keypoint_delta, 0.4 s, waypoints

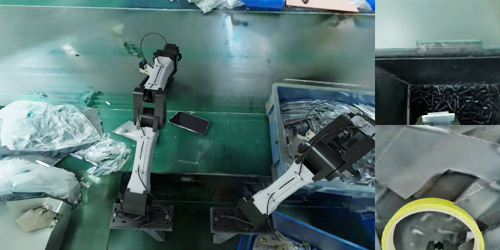R 495 804 360, -9 99 10, 69 -1 73, 9. L -142 795 694, -41 88 23, 52 2 85, 22. Camera 835, 0 85 53, 100 0 0

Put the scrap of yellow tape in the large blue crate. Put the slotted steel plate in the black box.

R500509496501499503489501491 L500499500491499483513501520
